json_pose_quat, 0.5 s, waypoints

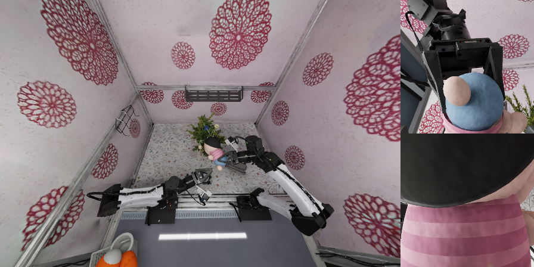R 150 -61 329, 2 93 -36, 40 -34 -85, 68. L 96 5 309, 38 -89 25, 32 -13 -94, 89. Camera -132 61 892, 64 -1 -77, -1 -100 1
{"right": {"position": [0.150, -0.061, 0.329], "rotation": [0.553, -0.808, -0.163, -0.125], "gripper": 0.068}, "left": {"position": [0.096, 0.005, 0.309], "rotation": [0.254, -0.047, 0.609, -0.750], "gripper": 0.089}}

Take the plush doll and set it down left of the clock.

{"right": {"position": [0.152, -0.060, 0.333], "rotation": [0.558, -0.800, -0.173, -0.140], "gripper": 0.059}, "left": {"position": [0.096, 0.005, 0.306], "rotation": [0.248, -0.054, 0.611, -0.750]}}
